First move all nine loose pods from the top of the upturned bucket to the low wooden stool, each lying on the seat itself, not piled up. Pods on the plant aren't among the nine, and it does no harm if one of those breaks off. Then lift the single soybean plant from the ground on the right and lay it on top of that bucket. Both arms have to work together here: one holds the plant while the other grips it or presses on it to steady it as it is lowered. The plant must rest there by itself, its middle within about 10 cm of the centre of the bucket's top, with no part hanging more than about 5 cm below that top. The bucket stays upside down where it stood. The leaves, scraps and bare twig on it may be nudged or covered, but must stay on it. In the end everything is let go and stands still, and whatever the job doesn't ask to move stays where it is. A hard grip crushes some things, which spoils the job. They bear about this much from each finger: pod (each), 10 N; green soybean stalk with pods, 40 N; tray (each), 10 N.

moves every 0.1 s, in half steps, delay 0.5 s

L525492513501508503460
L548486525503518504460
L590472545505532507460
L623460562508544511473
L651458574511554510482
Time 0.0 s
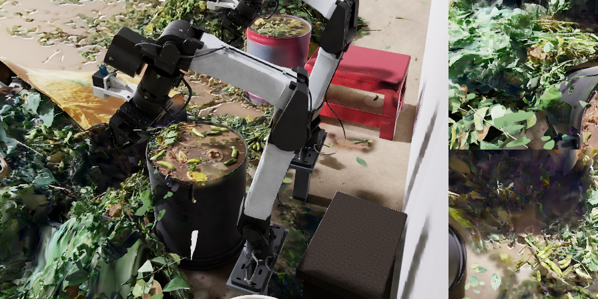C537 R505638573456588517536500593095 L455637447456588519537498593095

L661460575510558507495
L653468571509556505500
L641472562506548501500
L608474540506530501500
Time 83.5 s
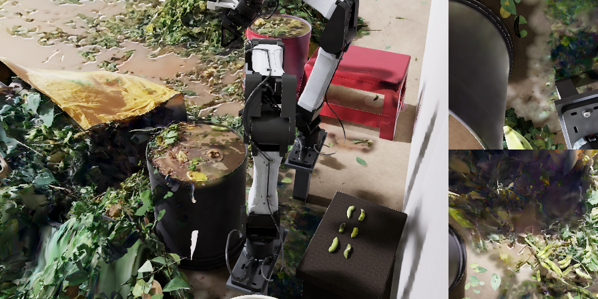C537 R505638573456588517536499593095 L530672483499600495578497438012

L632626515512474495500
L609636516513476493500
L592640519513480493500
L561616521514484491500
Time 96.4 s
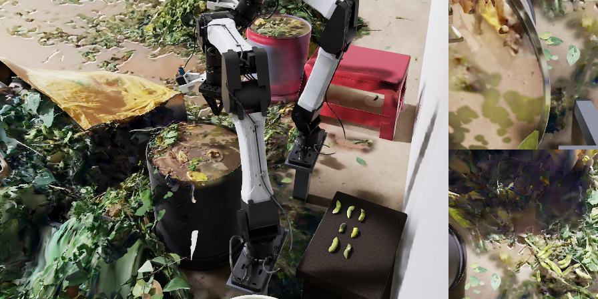C537 R505638573456588517536499593095 L498669520500600498538502593010

L627498417516574499500
L621516423514580498500
L617528428510584498500
L611538434510584498500
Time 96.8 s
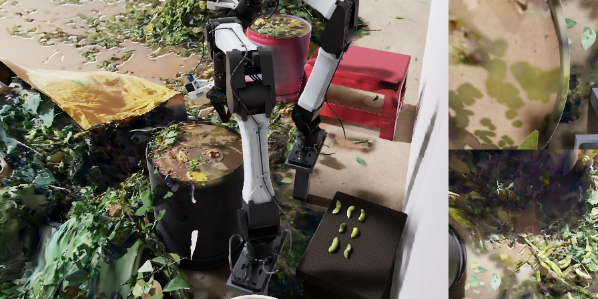C537 R505638573456588517536499593095 L506672513502600492546506588010

L608542437511584497500
L606550436511584497500
L604556439512584495500
L606570440510584494500
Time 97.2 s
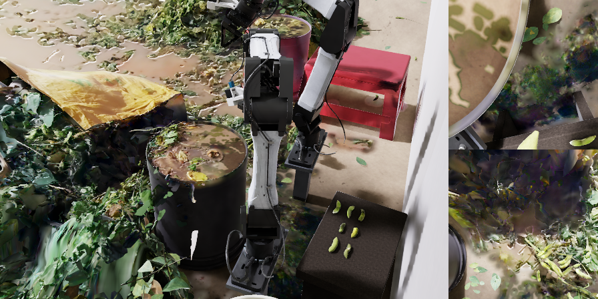C537 R505638573456588517536499593095 L528673497500600494577504564010

L605582442511582492500
L604600448511578492500
L601616453510574489500
L586626470510558489500
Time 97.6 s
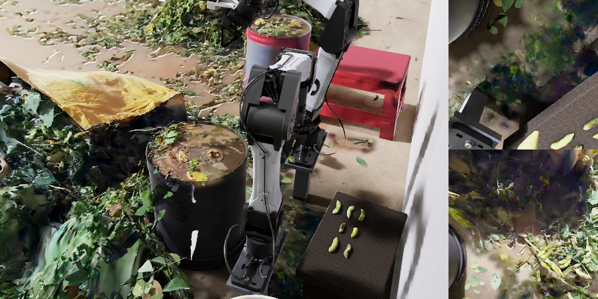C537 R505638573456588517536499593095 L546680484497600494597504523010

L572632483508546489500
L556606500512526486500
L545584510513514484500
L535558516513506484500
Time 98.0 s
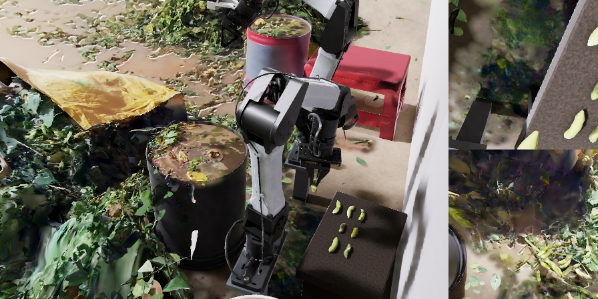C537 R505638573456588517536499593095 L562694471495600494597504478010

L525544513509504487500
L517528511507502490500
L511516506505502494500
L505508503505502496500
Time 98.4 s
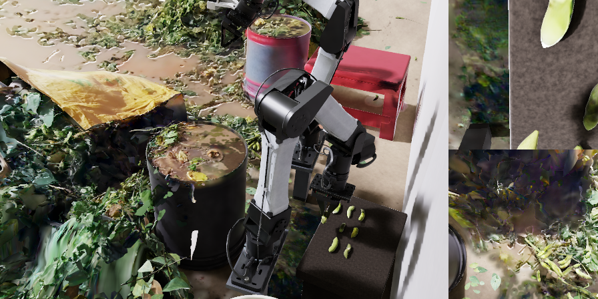C537 R505638573456588517536499593095 L569713465493600494590504457010

L503508499
L501508498
L499506497
L497506496
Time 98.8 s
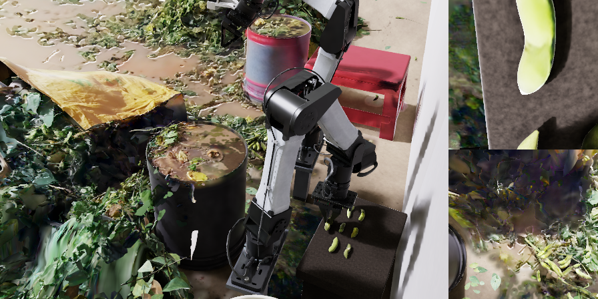C537 R505638573456588517536499593095 L573720467497600498590501456010

L496504498
hold
hold
hold
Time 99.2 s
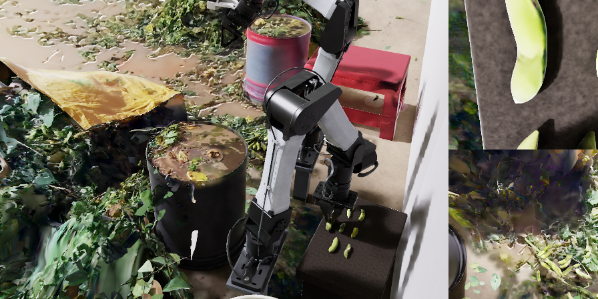C537 R505638573456588517536499593095 L573720467498600499590501456010

hold
hold
L499498502500502500506
L500498500500502500506
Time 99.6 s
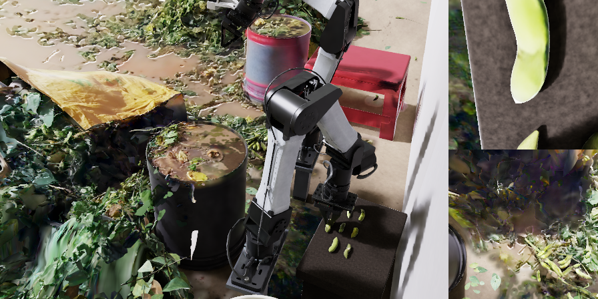C537 R505638573456588517536499593095 L573721467499600499589501455010

hold
hold
hold
hold
L496466503
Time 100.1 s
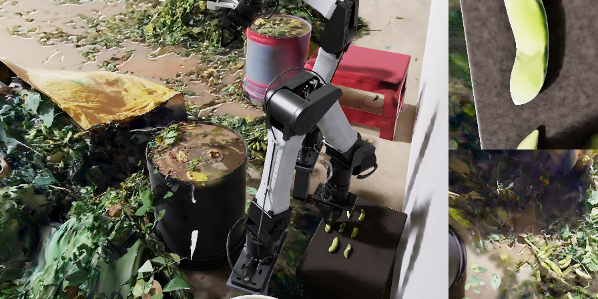C537 R505638573456588517536499593095 L573721467499600499589501455014

L494436503
L476388512
L460356520
L418348527
L386356524494504508500
L357378523490508511500
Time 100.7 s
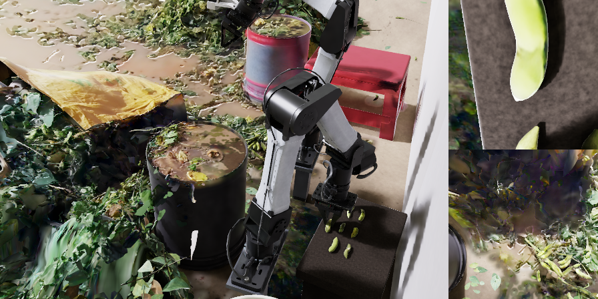C537 R505638573456588517536499593095 L572719466498600499589501454015

L348392522487512511500
L342406526488516510500
L345416529489522508500
L343428533491526504500
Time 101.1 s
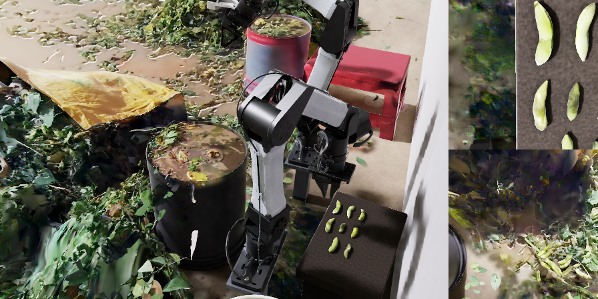C537 R505638573456588517536499593095 L568697473504600504590498456015

L344438536492528503500
L344454543490528502500
L344464547491530500500
L346474553492528498500
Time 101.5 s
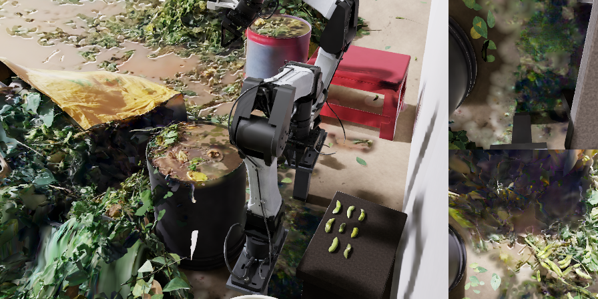C537 R505638573456588517536499593095 L544680481501600503591500459015

L344480556495528497500
L343488558497526496500
L342496557497522496500
L347502555499520497500
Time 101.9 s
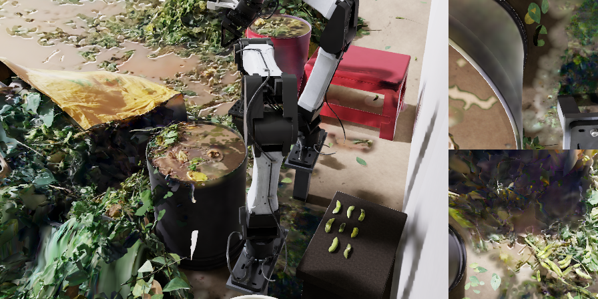C537 R505638573456588517536499593095 L516670489498600501590502457015

L352508554503518499500
L381512542503514499500
L405514531504512500500
L451512515501508498500
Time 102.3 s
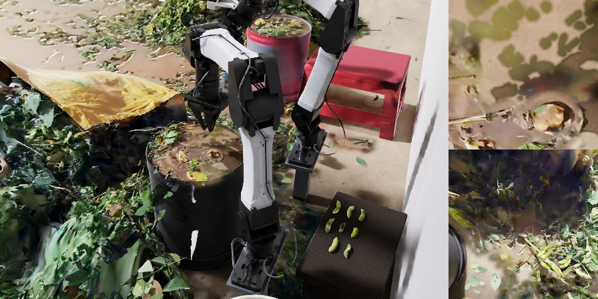C537 R505638573456588517536499593095 L489667499498600500587502451015

L481508506500506496500
L497506501498504495500
L499506502
L498506504
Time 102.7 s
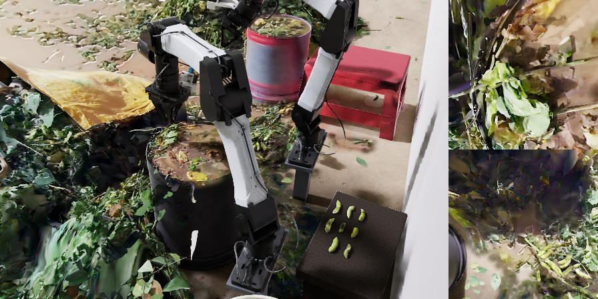C537 R505638573456588517536499593095 L464668508496600502585505447015

L498508504
L498508504
L499506502
hold
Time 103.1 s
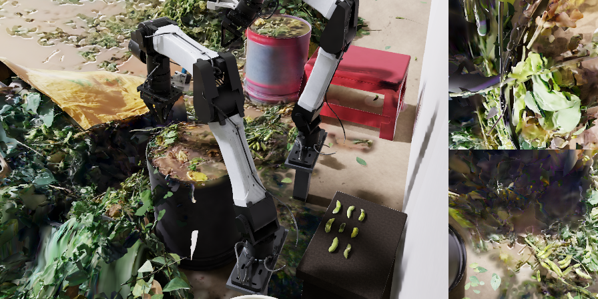C537 R505638573456588517536499593095 L460668509495600503583506444015

hold
hold
hold
hold
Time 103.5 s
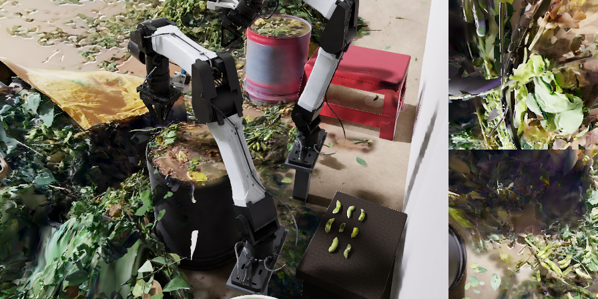C537 R505638573456588517536499593095 L460669509496600502582504444015

hold
hold
L496518507498502499500
L495536513496506498500
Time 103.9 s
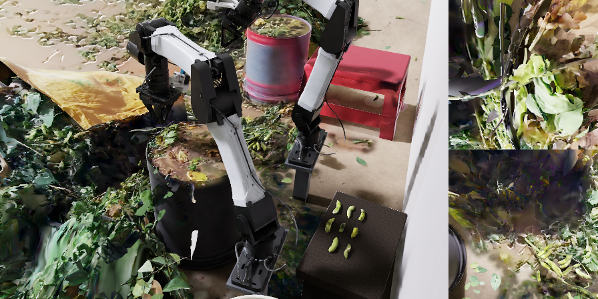C537 R505638573456588517536499593095 L460669509497600502583504444015

L496550512496506495500
L499554506
L504550502
L504542502500502500500
L500526504
L499516506503500504500
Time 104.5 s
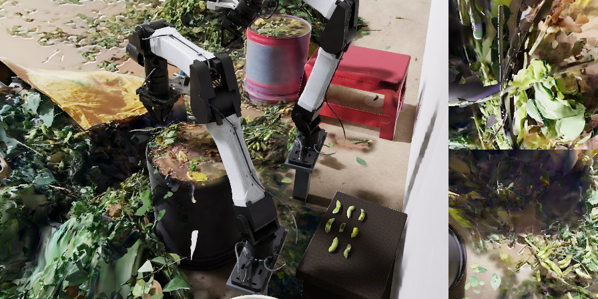C537 R505638573456588517536499593095 L460671510498600501582502443015

L499510506
L499510506
L500510504
L500510504
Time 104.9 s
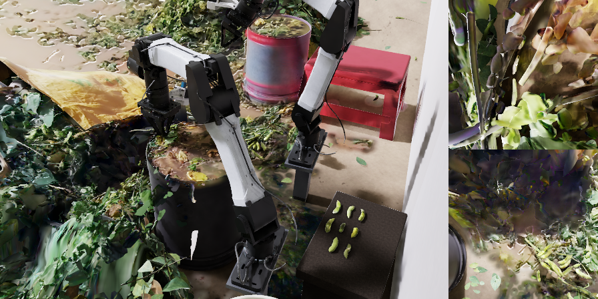C537 R505638573456588517536499593095 L461680509502600497582497442015

L499510506
L499510506
L498510504
L498510504
L498510504
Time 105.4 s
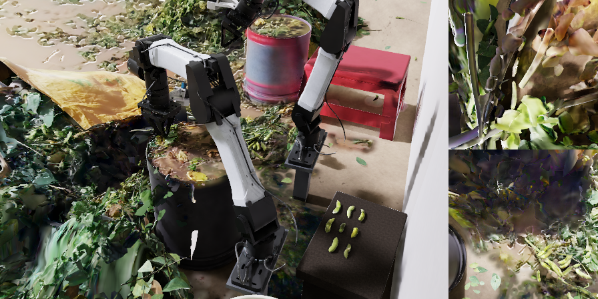C537 R505638573456588517536499593095 L461680509502600498582497442015

L498510504
L497510501
L498508499
L500510500
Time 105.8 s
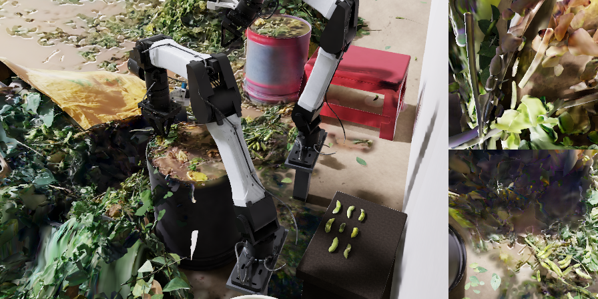C537 R505638573456588517536499593095 L461680509501600499582498442015

L500510500
L500508500
L502490496
L504472493495500497500
L498462499498500499500
L496456503500500500500
L501468498500500500500
L504480497500502500500
L505500494
L507510495
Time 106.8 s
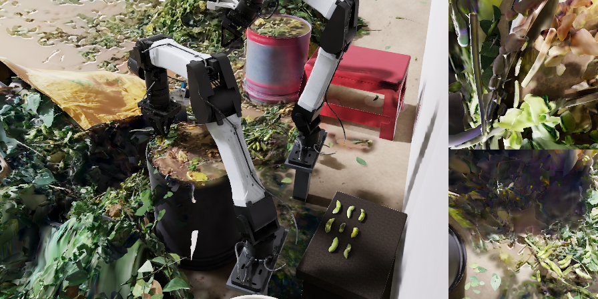C537 R505638573456588517536499593095 L460679510500600500582500442016

L508518493
L508518493496500498500
L505510494
L506516492
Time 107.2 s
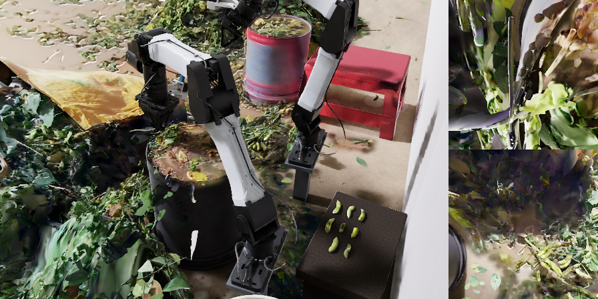C537 R505638573456588517536499593095 L459676512499600502582502442016

L505516491
L506516492493500496500
L506514492494500495500
L506514492492500494500
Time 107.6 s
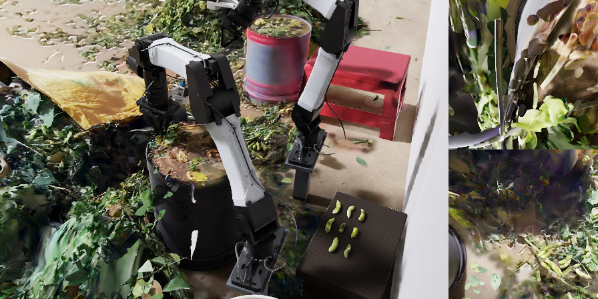C537 R505638573456588517536499593095 L459680511500600500582501442016

L506514492492500494500
L506514492492502494500
L506514492492502494500
L506514492492500494500
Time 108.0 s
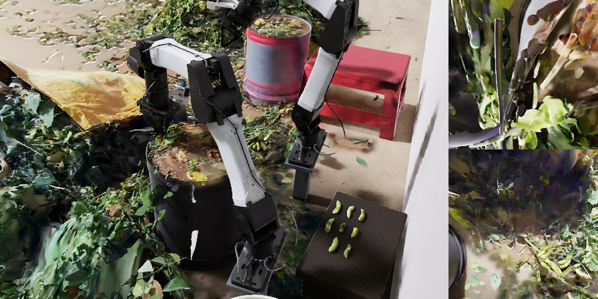C537 R505638573456588517536499593095 L459680511498600502582503442016

L508514493492500494500
L508514493492500494500
L508514493492502494500
L506514492492502494500
L506514492492500494500
L509514491494500495500
L510512489493500496500
L513514489493500496500
L514516487493500496500
L514516482493500496500
L514516478494500495500
L513516475492500494500
L515516472490500493500
L515516472490500493500
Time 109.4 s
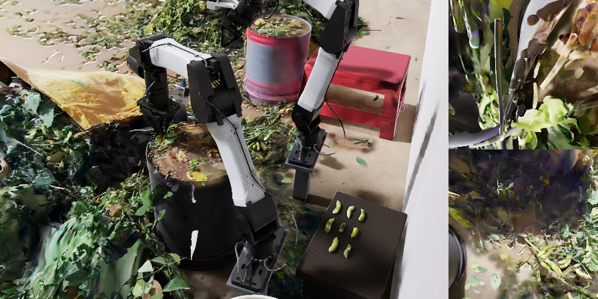C537 R505638573456588517536499593095 L459680511498600502582503442016

L516514470490500493500
L516514470489500492500
L516514470489500492500
L516514470487500491500
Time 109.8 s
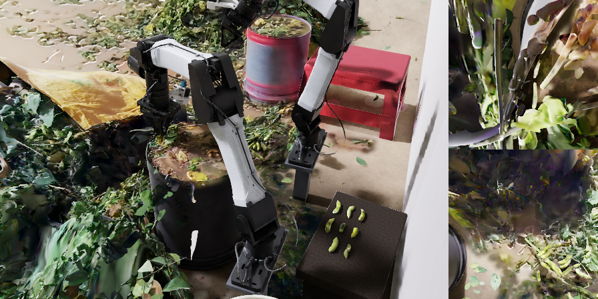C537 R505638573456588517536499593095 L459680511497600503582504442016

L516514470487500491500
L516514470487500491500
L516514470487500491500
L516514470487500491500
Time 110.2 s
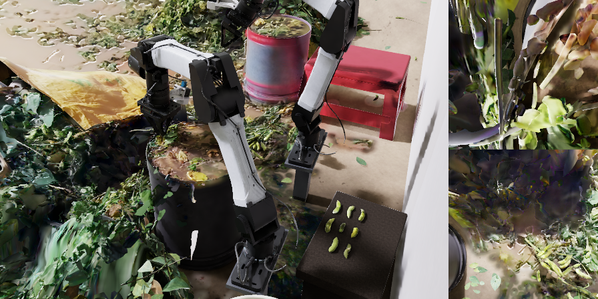C537 R505638573456588517536499593095 L459680511496600504582506442016

L516514470487500491500
L516514470487500491500
L516514470487500491500
L516514470487500491500
L516514470487500491500
L516514470487500491500
L508510484487500491500
L501504498487500491500
L505490496487500491500
L507478490490500493500
L506470489498500499500
L506460488503500504500
L509468487
L510476485
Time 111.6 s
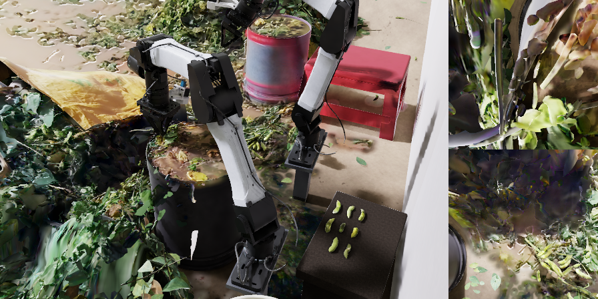C537 R505638573456588517536499593095 L459680511499600501582502442016

L511486483
L512498481502500501500
L514504478498500499500
L517510477493500496500
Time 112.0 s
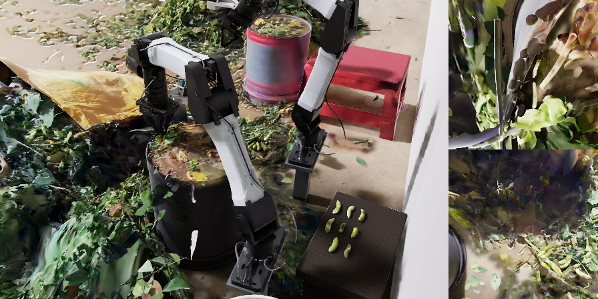C537 R505638573456588517536499593095 L459679511501600499582499442016

L517510477492500494500
L517510477492500494500
L518510473490500493500
L519510472490502493500
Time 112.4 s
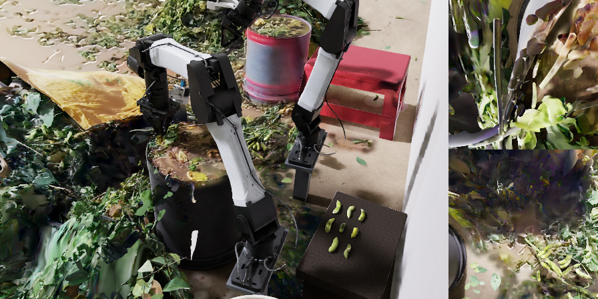C537 R505638573456588517536499593095 L459680511498600502582503442016

L521510468489500492500
L523508465489500492500
L526508459485500490500
L529506457484500487500
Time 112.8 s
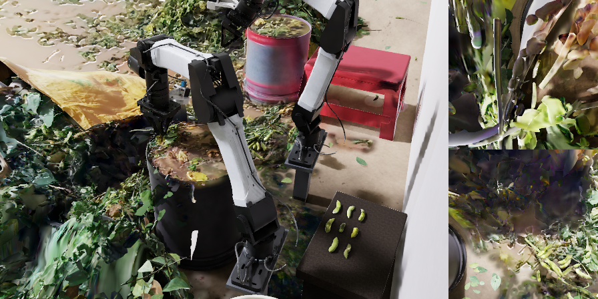C537 R505638573456588517536499593095 L459680511497600504582504442016

L533492450481500485500
L538480445477500483500
L525456461484500487500
L504432484495500497500
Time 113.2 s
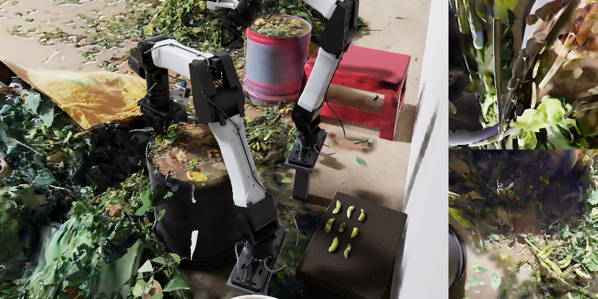C537 R505638573456588517536499593095 L459680511496600504582506442016

L487410504511500510500
L489404503517500516500
L497434492511500510500
L500454487506500505500
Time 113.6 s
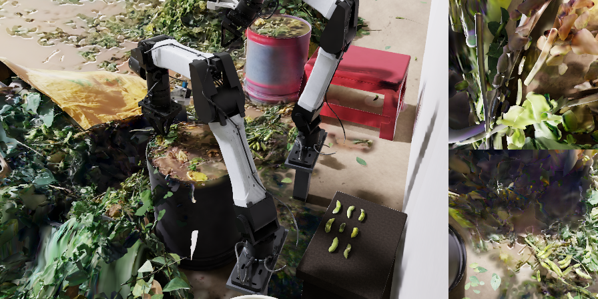C537 R505638573456588517536499593095 L461680508500600500582501442016

L502470488503500504500
L502480488500500500500
L499480488
L499478488
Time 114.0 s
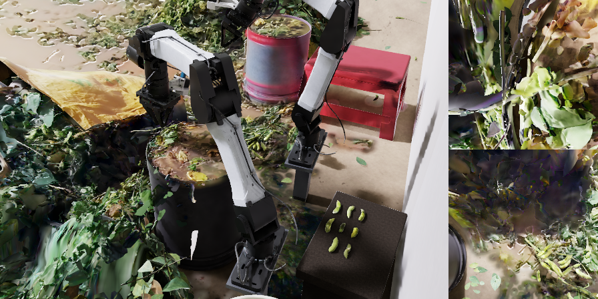C537 R505638573456588517536499593095 L460672510498600503582503442016

L498478490
L498476490
L497476492
L497476492
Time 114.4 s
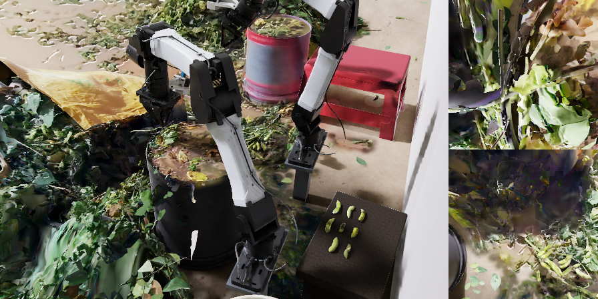C537 R505638573456588517536499593095 L460672510498600502581503442016

L497476492
L500478496
L502484496
L503486499
L503488499
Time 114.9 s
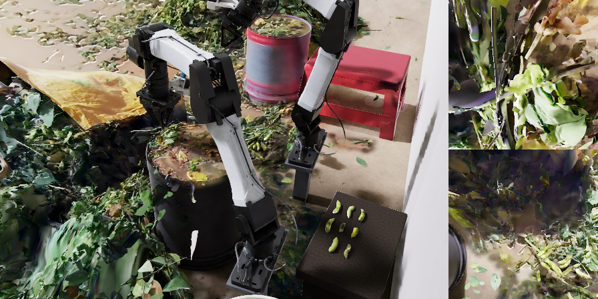C537 R505638573456588517536499593095 L460672509499600501581502442016

L503488499
L500490500
L500494500
hold
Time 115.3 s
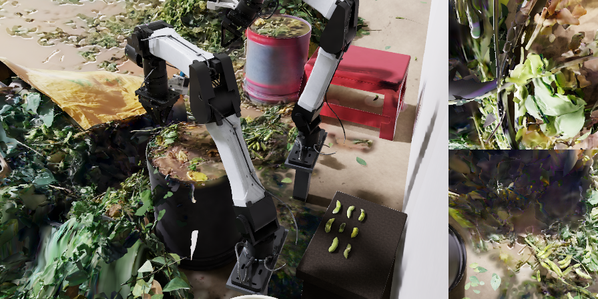C537 R505638573456588517536499593095 L460671509499600501582502442016

hold
hold
L496520507498498499500
L491538513496494498500
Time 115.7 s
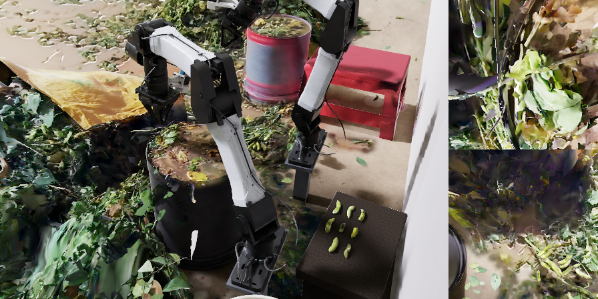C537 R505638573456588517536499593095 L460669509498600503582503442016

L494550512495494497500
L496564507494496495500
L501568503492496494500
L503562499492496494500
L498544504495496497500
L497530505
L496524507
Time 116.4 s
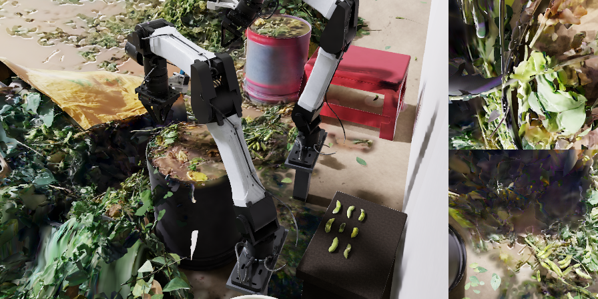C537 R505638573456588517536499593095 L460671509498600502582503443016

L497524505
L497524505
L500524504
L501522503
